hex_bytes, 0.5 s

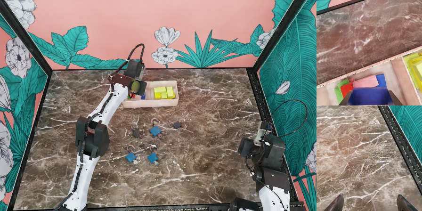R 378 783 279, 20 67 72, 96 0 -27, 68. L -93 854 585, 14 86 49, 96 0 -28, 42. Camera 920, 0 87 49, 100 0 0

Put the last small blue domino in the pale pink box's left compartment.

8008008008008008003F27B483286180C7E3803AB3
